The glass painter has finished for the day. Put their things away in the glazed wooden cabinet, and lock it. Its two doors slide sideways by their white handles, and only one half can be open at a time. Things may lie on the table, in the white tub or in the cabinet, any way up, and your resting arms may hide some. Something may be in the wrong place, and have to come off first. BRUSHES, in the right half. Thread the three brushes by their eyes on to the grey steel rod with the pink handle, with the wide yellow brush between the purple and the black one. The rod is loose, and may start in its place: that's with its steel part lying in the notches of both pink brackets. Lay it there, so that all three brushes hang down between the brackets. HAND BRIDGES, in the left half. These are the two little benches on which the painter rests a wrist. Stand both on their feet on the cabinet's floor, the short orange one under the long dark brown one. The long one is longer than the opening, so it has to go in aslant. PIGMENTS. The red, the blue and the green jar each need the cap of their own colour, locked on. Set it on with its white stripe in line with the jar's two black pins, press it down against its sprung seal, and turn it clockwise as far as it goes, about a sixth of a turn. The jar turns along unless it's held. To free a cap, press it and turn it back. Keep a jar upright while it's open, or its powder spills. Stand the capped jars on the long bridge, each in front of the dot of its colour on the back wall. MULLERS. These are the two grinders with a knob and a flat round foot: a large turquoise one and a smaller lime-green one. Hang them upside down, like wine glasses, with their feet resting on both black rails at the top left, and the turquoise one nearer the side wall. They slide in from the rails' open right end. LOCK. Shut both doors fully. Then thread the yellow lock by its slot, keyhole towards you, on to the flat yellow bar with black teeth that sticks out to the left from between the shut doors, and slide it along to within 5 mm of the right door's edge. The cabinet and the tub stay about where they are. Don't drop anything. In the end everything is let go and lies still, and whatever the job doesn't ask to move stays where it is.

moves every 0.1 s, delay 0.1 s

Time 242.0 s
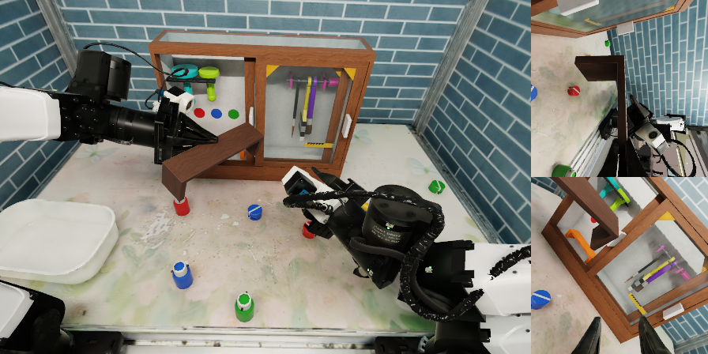C542 R519578341458506590559426532034 L480568351596526510527405487008

R467475491526488490505 L494493497494502493494
R466476489525487490505 L495494496495502494494
R466476488525486490500 L498495494497502495494
R465475488525486490500 L499495493498503496494
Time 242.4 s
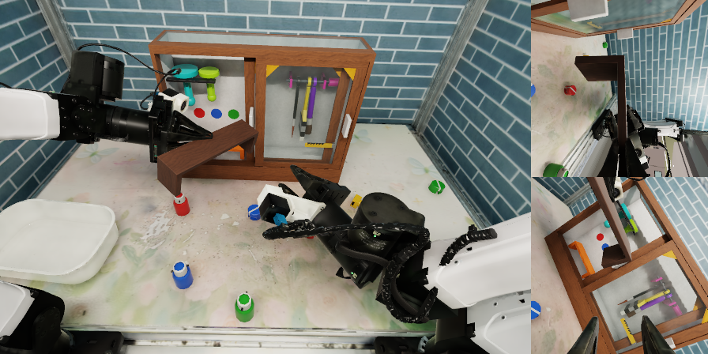C542 R510578340448496585542412522038 L478568353597523510524403494008

R463475489525485490500 L500495492499503496494
R461474489525485490500 L500495493500503496494
R463476491522487491500 L500495493500503496494
R466479493520488492500 L499495494500502497494
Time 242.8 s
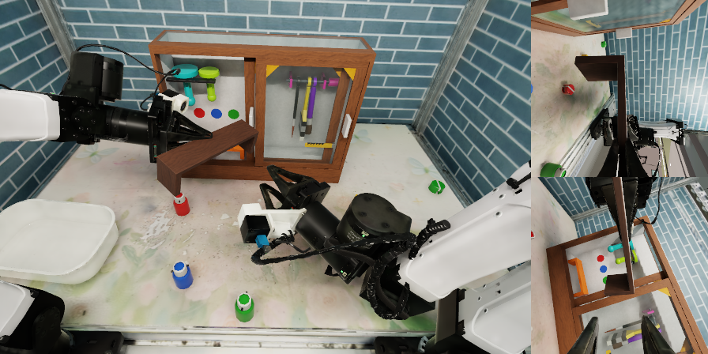C542 R501576338435489575526404509038 L478568353597521509522403495008

R476483495514492496500 L499495495
R478486497511493497500 L500496497
R481487501509495498500 L500496497
R483488502507496499500 L500496498
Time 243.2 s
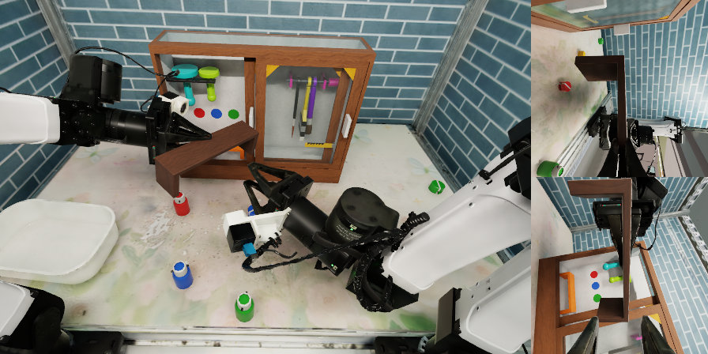C542 R494573337428485568519402499038 L478567352598519508520402496008

R485489504505497500500 L500497499
R487491504503498500500
R487492506
R490494505
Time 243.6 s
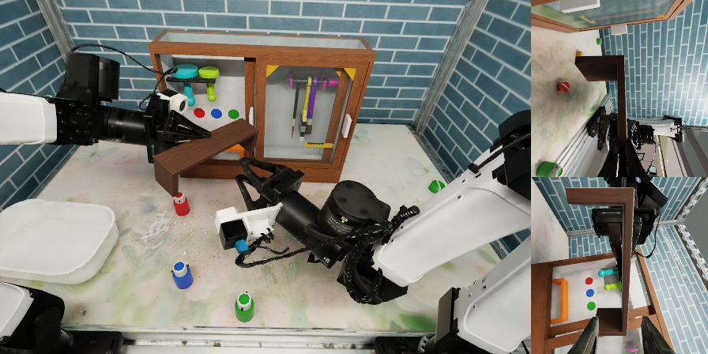C542 R490571338426483565518402495038 L478566351598519508519402495008

R490498506
R489499507
R489499507
R490499506
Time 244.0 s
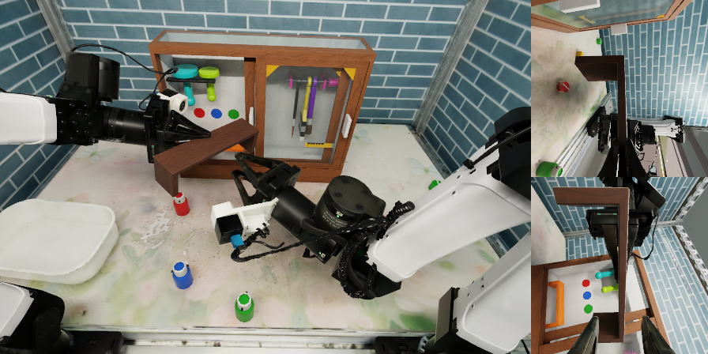C542 R489570339426482565519402494038 L478566351598519508519402495008

R492500504
R493500503
R493500502
R494500502
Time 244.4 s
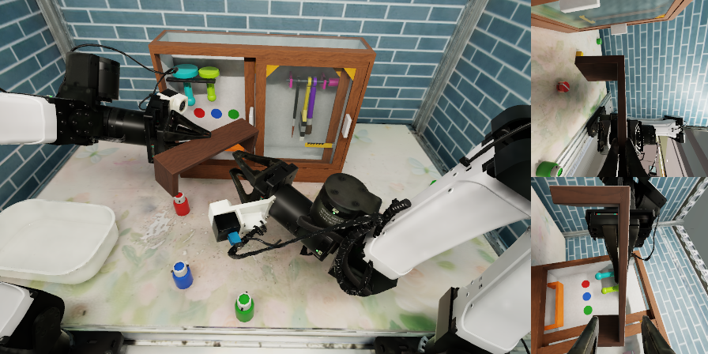C542 R488570340426482565519402494038 L478566351598519508519402495008

R494499502
R495500502
R497501501
R498502500
